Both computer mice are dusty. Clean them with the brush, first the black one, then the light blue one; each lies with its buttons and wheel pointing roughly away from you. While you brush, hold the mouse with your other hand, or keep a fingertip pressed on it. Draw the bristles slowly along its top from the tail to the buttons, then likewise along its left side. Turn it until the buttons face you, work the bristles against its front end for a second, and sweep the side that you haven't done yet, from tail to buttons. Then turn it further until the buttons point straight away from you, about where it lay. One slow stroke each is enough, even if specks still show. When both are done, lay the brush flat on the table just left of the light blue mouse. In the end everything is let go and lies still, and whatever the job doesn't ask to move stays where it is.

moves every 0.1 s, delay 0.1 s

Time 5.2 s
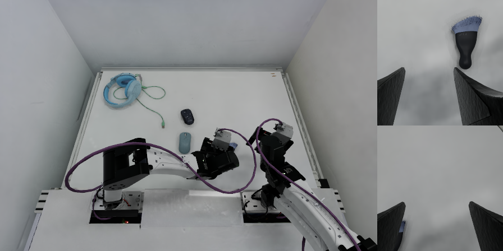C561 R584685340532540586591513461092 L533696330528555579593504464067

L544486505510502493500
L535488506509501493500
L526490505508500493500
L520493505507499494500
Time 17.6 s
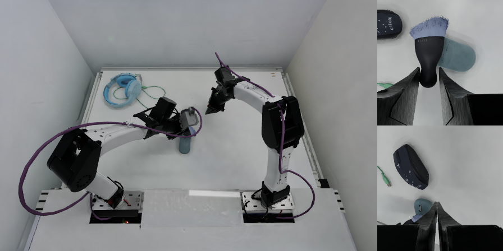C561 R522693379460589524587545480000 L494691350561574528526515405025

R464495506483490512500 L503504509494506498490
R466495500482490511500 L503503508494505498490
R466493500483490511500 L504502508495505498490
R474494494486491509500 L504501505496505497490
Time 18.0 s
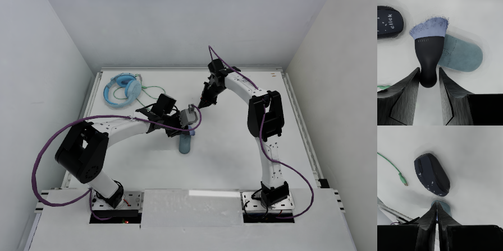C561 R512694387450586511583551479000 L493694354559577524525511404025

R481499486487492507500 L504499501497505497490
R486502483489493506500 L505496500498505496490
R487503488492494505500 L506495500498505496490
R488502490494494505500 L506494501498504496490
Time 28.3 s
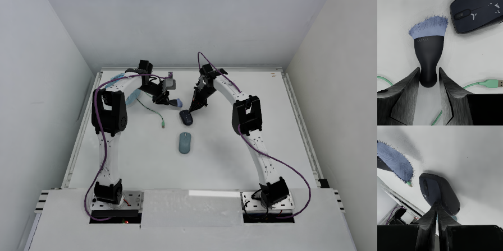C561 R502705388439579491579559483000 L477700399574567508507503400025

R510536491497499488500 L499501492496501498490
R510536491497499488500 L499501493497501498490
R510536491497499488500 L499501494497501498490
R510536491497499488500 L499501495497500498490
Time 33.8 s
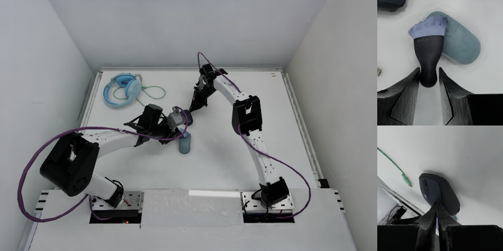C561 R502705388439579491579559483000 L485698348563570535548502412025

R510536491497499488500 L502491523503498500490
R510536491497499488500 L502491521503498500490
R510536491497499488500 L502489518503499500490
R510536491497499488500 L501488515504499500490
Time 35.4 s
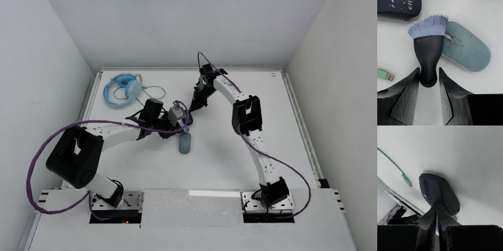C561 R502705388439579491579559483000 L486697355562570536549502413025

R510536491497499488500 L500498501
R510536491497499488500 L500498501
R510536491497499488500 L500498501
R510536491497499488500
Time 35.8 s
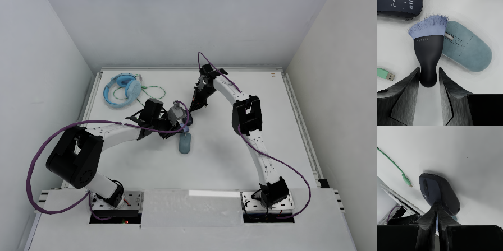C561 R502705388439579491579559483000 L485697355561570537549502413025

R510536491497499488500 L501498501
R510536491497499488500
R510536491497499488500
R510536491497499488500
R510536491497499488500
R510536491497499488500
R510536491497499488500 L500500503
R510536491497499488500 L500502505
R510536491497499488500 L499504507500501501490
R510536491497499488500 L499505506
R510536491497499488500 L500507503
R510536491497499488500 L499511499497501501490
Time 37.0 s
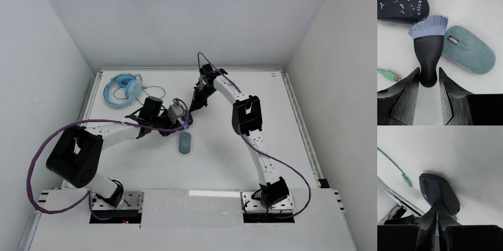C561 R502705388439579491579559483000 L485695358562568539549505413025

R510536491497499488500 L499512497496501501490
R510536491497499488500 L499512496496501501490
R510536491497499488500 L499511496497501501490
R510536491497499488500 L500509496497501501490
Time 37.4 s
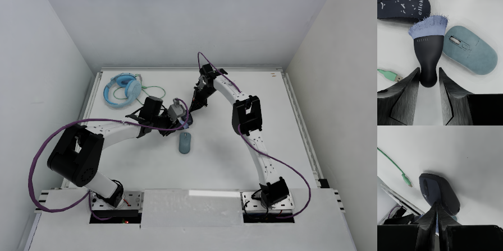C561 R502705388439579491579559483000 L485696358561569538549505413025

R510536491497499488500 L500505497
R510536491497499488500 L500503497
R510536491497499488500 L501501497
R510536491497499488500 L501501498
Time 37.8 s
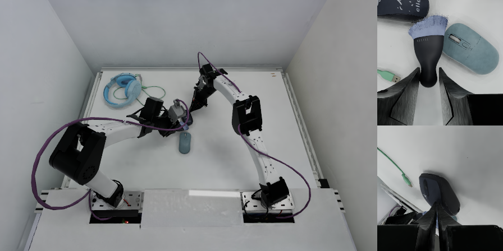C561 R502705388439579491579559483000 L485698357561570537549504413025

R510536491497499488500 L500501498
R510536491497499488500 L500501498
R510536491497499488500
R510536491497499488500
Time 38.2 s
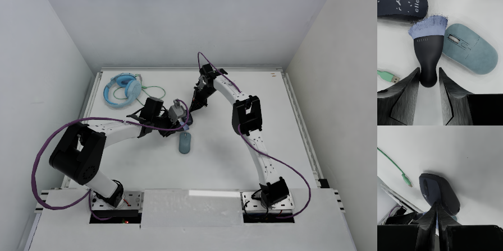C561 R502705388439579491579559483000 L485698357561570537549503413025

R510536491497499488500
R510536491497499488500
R510536491497499488500
R510536491497499488500
R510536491497499488500
R510536491497499488500
R510536491497499488500 L499504503
R510536491497499488500 L499507507499501501490
R510536491497499488500 L499509510499502502490
R510536491497499488500 L500507514500503502490
R510536491497499488500 L501502516501503501490
R510536491497499488500 L501501516501503501490
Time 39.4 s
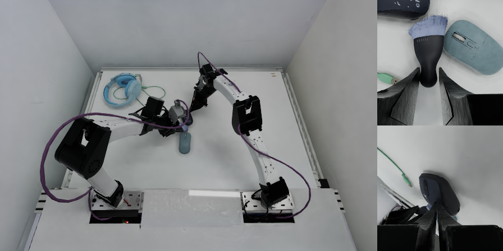C561 R502705388439579491579559483000 L485701359560573534548502412025

R510536491497499488500 L499500515500503501490
R510536491497499488500 L497500514500504502490
R510536491497499488500 L495498513500504502490
R510536491497499488500 L495496515501504502490
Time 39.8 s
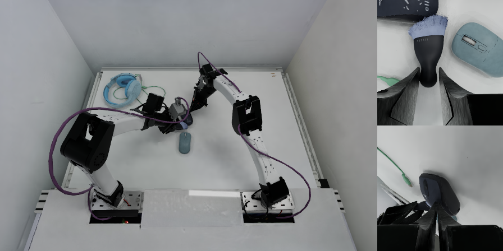C561 R502705388439579491579559483000 L484703362560574531545501411025

R510536491497499488500 L495495517502503502490
R510536491497499488500 L495494519502503502490
R510536491497499488500 L496494521503503502490
R510536491497499488500 L496493524504502502490
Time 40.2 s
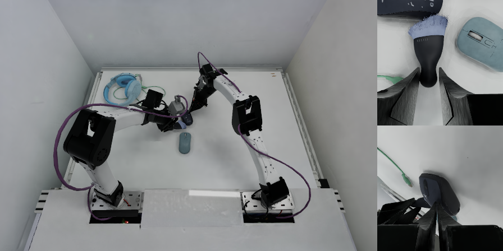C561 R502705388439579491579559483000 L482703364559576526542499409025

R510536491497499488500 L497492525505502502490
R510536491497499488500 L497491526505503501490
R510536491497499488500 L497491528506503501490
R510536491497499488500 L497491530506502501490
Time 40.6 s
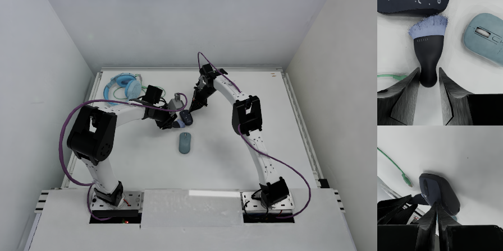C561 R502705388439578491579559483000 L481703366558578522540497408025

R510536491497499488500 L498491529507503501490
R510536490496499488500 L500491526506503501490
R510536490496499488500 L501492525506504500490
R510536490496499488500 L501492525506504499490
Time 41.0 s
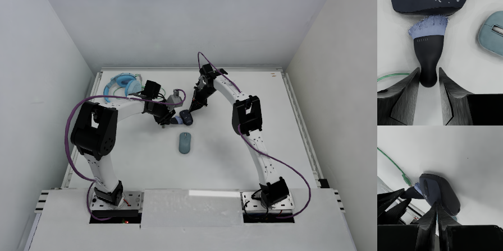C561 R502705388439578491579559483000 L478703372556580521538498408025

R510536490496499488500 L501492525506504498490
R510536490496499488500 L502492524506504498490
R510536490496499488500 L503493523505504498490
R510536490496499488500 L504493521504505498490
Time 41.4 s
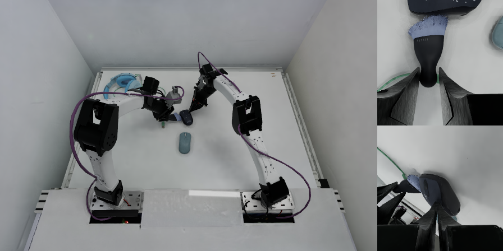C561 R502705388439578491579559483000 L476703377556580521537499407025

R510536490496499488500 L505493521504505497490
R510536490496499488500 L505493522505505497490
R510536490496499488500 L506493521505505497490
R510536490496499488500 L506493521505505497490
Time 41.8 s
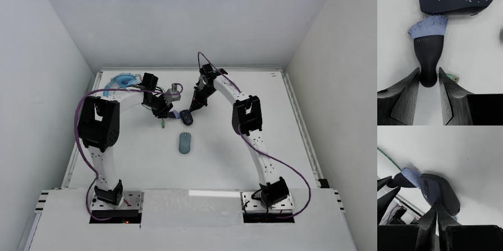C561 R502705388439578491579560483000 L474703381556581520535499406025

R510536490496499488500 L505493520504505497490
R510536490496499488500 L504493518502505497490
R510536490496499488500 L503494515502505497490
R510536490496499488500 L502496512500505498490
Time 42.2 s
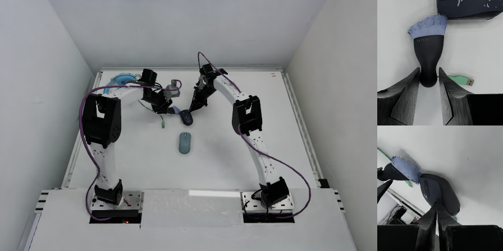C561 R502705388438578491578560483000 L474702387556580521533502405025

R511536490497499488500 L496498507499505498490
R511536490497499488500 L490500506498504499490
R510536490496499488500 L489491501498503499490
R512536491497499487500 L490482497498503499490
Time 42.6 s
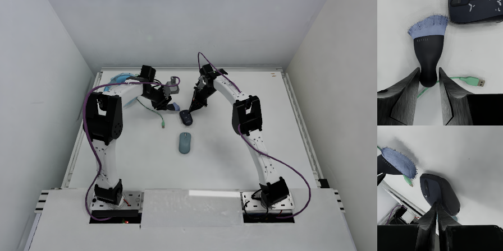C561 R501705388438578490578560483000 L473701392558579521529503404025

R508515497499500491500 L491466493498503499490
R503494502501501497500 L490453491
R504490502501501497500 L492458491
R504487501501501496500 L495466491
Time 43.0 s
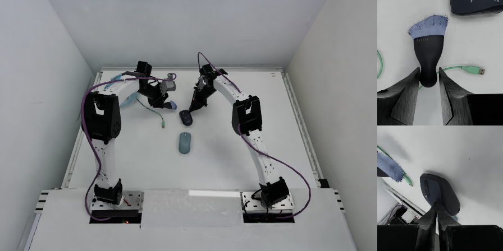C561 R501705387438577490578560483000 L469696392558579518528501404025

R504485501501501496500 L499476491
R504482501501501497500 L502483492
R504480501 L502485495
R503477502 L502484497
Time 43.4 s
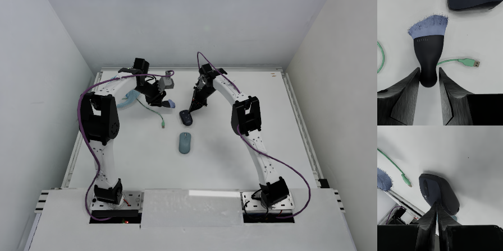C561 R502705387440579490579558483000 L468692391558580517527500404025

R502475503 L503485498
R502475503 L502486500
R502477502 L502491501
R502480501 L501497501
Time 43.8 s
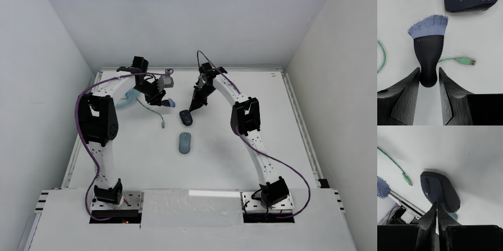C561 R502703388441580490580558483000 L468689390559579517527501404025

R501480502 L501503500
R501480503503501500500 L500504499
R501480503503501500500 L500504499
R501480504503501501500 L500504500
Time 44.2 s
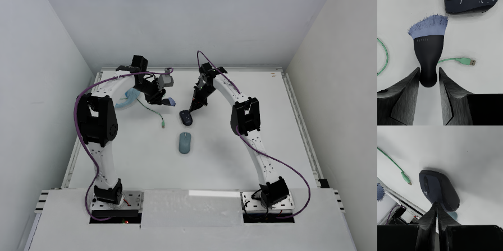C561 R502703387441580489581556482000 L469688390560578518527502404025

R500481504503501501500 L500504500
R500485503 L500504500
R500488502 L499504500
R500490502 L500504500
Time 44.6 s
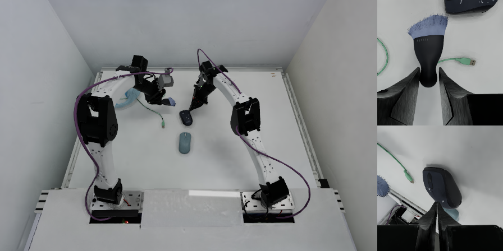C561 R502701387441580490581557483000 L469688390560578518527502404025

R500490502 L500504500
R500491502 L500504499
R500491502 L499504500
R500494502 L499504500
R500498501 L499504500
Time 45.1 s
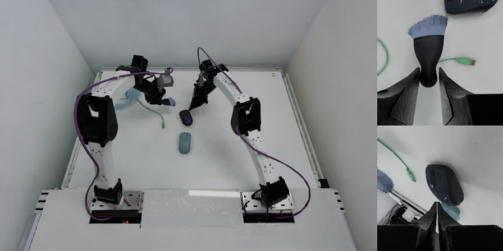C561 R502699388441580491580557483000 L469688390560578518527502404025

R501503501 L500504500
R501505500 L500503500
R501505500 L500503500
R500505500 L499503500
R500505500 L499503500
R500505500 L500502500
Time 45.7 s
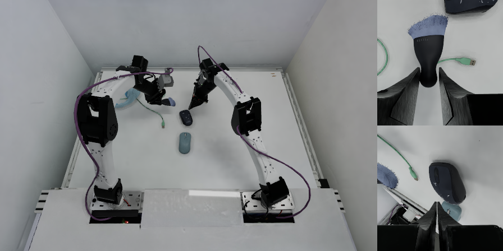C561 R502697388441580492580558484000 L469688390560578518527502404025

R501505500 L500501500
R500505500
R500505500
R499504497504496495540 L493496497
R498502495508493490540 L487492494
R497500493512490485540 L476485488500499500490
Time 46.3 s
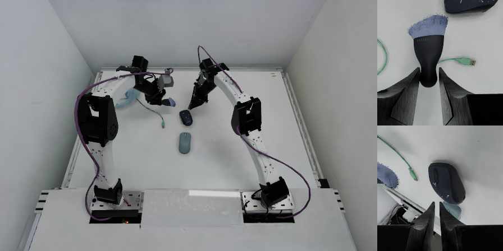C561 R502697388442581493581557484021 L468688390560578517527501404025

R494499490515486483540 L467478481500498500490
R495507485514485480540 L467477467501491498490
R499515483512485478534 L473477457504486496490
R505519488507489482512 L486481464504488495490
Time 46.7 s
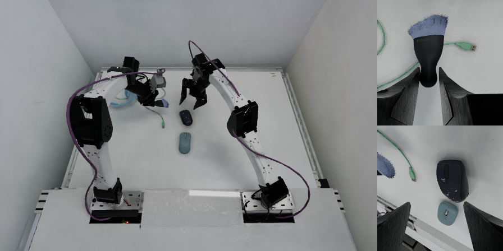C561 R499692387452588502588548502079 L459687385558579519532500405025

R507515492508489482505 L493484473507485494490
R506511494511489482500 L495490480508481494490
R503508493513487480500 L492499469506476493490
R500506491515486479500 L490496466507473493490
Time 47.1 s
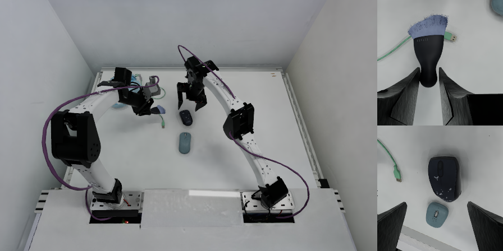C561 R499694384463593505593536512087 L457685374558577527541501409025

R498503490516485479500 L489491473510471493490
R500500493517485479500 L488492475511470493490
R503505497514487482500 L488495475510470494490
R507512500511490484500 L488497475508471494490
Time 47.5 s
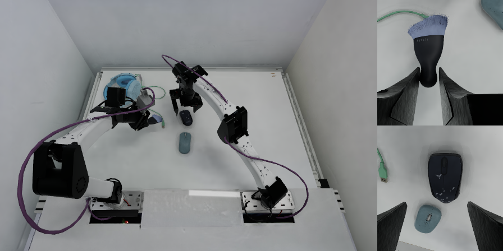C561 R497696380481597514594514530087 L454686358554571545564501423025

R508512502508494488500 L491496487507477495490
R509521502504496490500 L493496489506480496490
R510530498499497491500 L493498490506481496490
R511534493495497490500 L493501486505482497490
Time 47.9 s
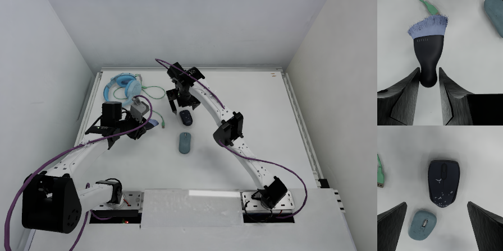C561 R496696382485596523593506536087 L452686351546567558578501437025

R509529494496498492500 L493500487505484497490
R506525497498498494500 L494497496504488498490
R505523498498498494500 L495498502503491499490
R505523498498498495500 L496500504502494500490
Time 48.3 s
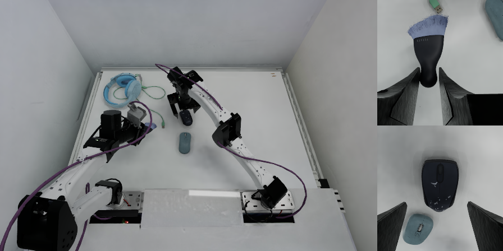C561 R497701381489597520593503536087 L451686346541564565584501446025

R504524498499498495500 L498500503502496500490
R504525498499498495500 L498500503502497500490
R504525499499498495500 L498500503503497500490
R503521499499498496500 L499500503502497500490
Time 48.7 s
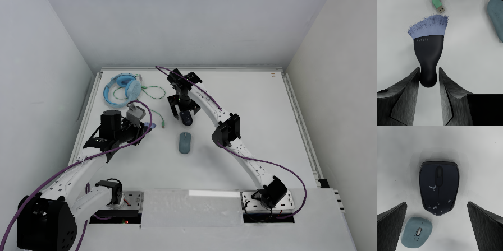C561 R498704380491598518593502536087 L450687346539564566586500448025

R503517500500498496500 L499499502
R502514500501498497500 L500497502
R502513500501498497500 L499497502
R502513500501498497500 L500498501
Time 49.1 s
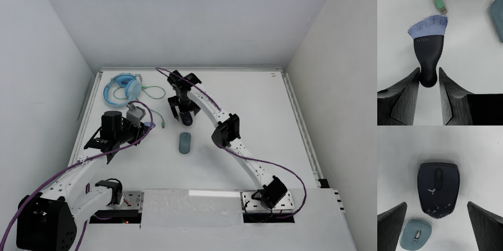C561 R498706380491598517593502536087 L450687347538563568587501450025

R502513500501498497500
R502512500501498497500
R500508500
R499501501
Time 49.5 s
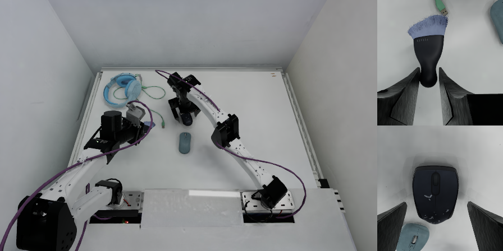C561 R499709380494599516593499537087 L450686347537563568587501451025

R498496502
R498495502
R499495502
R499495502
